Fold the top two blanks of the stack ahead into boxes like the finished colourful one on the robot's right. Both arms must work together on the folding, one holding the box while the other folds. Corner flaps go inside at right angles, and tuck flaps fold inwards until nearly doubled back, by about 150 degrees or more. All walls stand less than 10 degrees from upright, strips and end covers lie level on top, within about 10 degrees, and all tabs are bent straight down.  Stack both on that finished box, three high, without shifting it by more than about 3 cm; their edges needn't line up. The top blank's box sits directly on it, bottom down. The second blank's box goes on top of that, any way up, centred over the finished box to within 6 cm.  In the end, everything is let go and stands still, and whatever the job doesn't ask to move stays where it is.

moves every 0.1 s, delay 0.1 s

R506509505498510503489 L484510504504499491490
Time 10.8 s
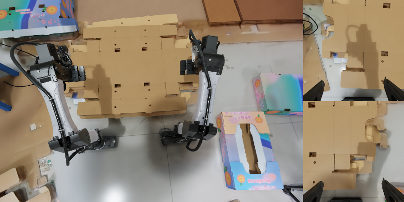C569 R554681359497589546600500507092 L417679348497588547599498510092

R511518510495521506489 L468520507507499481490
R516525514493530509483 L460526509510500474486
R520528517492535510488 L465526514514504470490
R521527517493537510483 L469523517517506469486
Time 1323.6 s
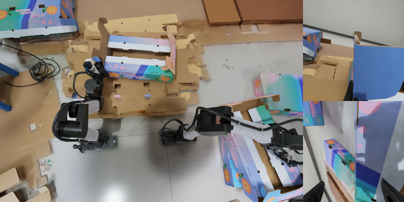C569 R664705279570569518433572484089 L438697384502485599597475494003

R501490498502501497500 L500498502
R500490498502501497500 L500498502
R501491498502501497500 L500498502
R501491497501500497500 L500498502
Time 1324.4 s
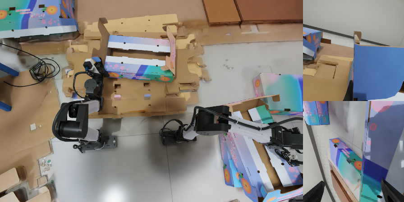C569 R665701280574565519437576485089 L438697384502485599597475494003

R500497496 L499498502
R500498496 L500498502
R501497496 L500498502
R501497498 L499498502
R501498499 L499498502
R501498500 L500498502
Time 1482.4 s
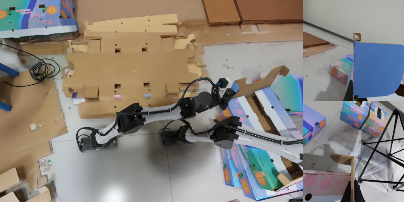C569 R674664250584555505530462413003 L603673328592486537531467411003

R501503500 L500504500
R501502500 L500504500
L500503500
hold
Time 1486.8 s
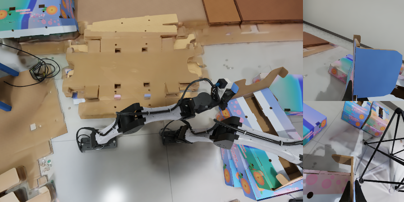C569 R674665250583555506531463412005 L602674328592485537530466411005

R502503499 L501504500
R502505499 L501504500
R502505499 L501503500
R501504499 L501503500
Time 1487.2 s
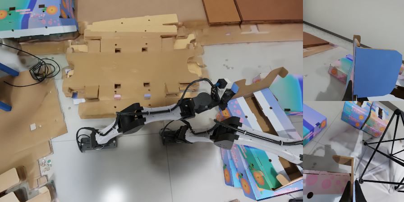C569 R674665250583555506531463412005 L602674328592485537530466411005

R501502499 L501502500
hold
hold
R500499500500501499495 L500499499500500500495
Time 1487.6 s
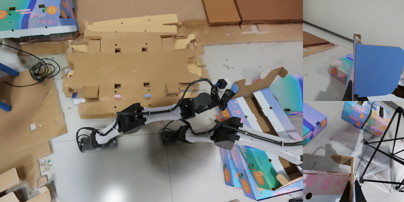C569 R674666250583556506531464412005 L603675328592486537531466411005

R500499500500501499495 L500499499500500500495
hold
hold
hold
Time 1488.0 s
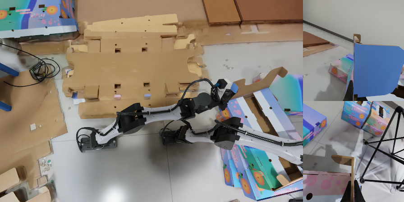C569 R675666250583556506530465412003 L603675328592486537531466411003

hold
R497499501
R497498501
R498498501
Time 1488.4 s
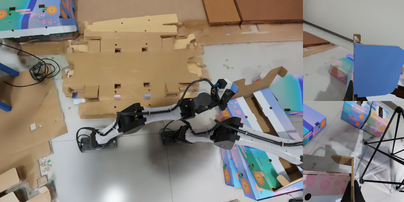C569 R675666250583555506530464412003 L603675328592486538531466411003

R498498501
R498498501
R498498501
R498498501
R498498501
R498498501
R498498500
R499499500
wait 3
R499498500 L499498500
R500498500 L499497500
R500497501 L499496500
R500496501 L499495500
R500494500 L499494500
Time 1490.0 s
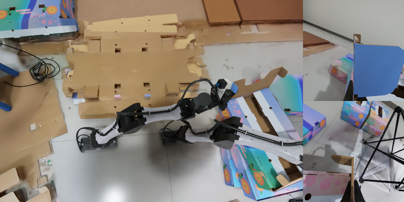C569 R674666250583555505530464412003 L603675328592486537531466411003

R500493500 L499492500
R502493500 L499490501
R504494500 L499489501
R505496500 L499489501
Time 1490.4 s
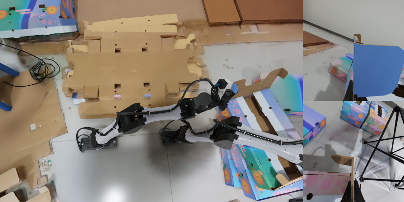C569 R673664250583556505529464411003 L603675328592487536530466411003

R507498500 L498489501
R508501500 L498489501
R508502500500497500498 L498489501
R509503500500497500498 L498489502
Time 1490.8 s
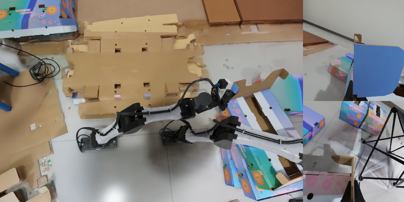C569 R672662250583556503528464411003 L603675327592487536530466411003

R509504500500497500498 L498489502
R509505500500497499498 L498489502
R506502500 L498489501
R504499500 L498489501
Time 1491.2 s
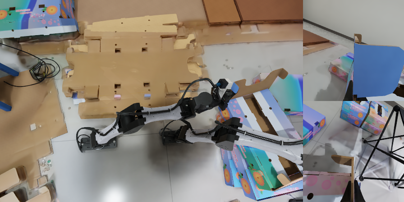C569 R673664250582557504529465411003 L603675328592488537531466411003

R503499500 L498491500
R503499501 L498493500
R502498501 L499493499
R500498500 L499493499
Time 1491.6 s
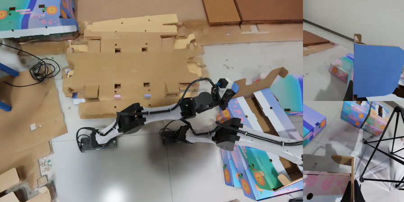C569 R674664250583556505530465411003 L603675328592487537531466411003

R500498500 L499494499
L499496499
L499497499
L499497499
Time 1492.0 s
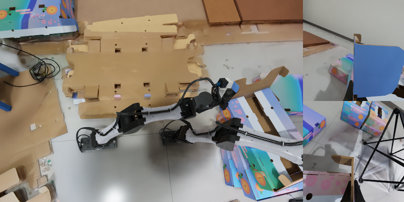C569 R675664250583555506530464412003 L603674328592487537531466411003

L499497499
L499497499
L499498499
L499498499
L499498500
L499498500
L499498499
L499498499
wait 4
R498497500499500500498 L499496500
R498495501498500500498 L500494500
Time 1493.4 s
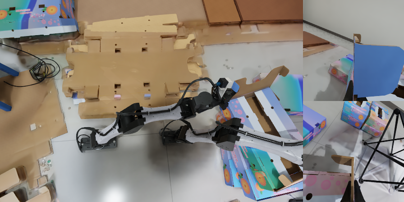C569 R675664250583555506530464412003 L603673328592486537531466411003

R498491502496500499498 L500491500
R497487502494501498498 L500487500
R497483503492501497498 L501482500
R497478505491501496498 L501478499501500499497
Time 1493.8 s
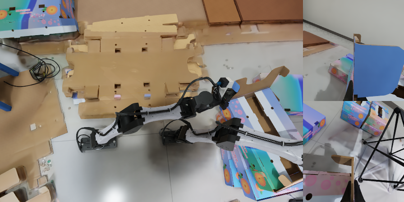C569 R675664250583556505530463412003 L603672328592488537531466411003

R496474506490500495498 L500475499
R495471506490501494498 L500474499
R494475504491501495498 L500480500
R495479502494501496498 L500486500
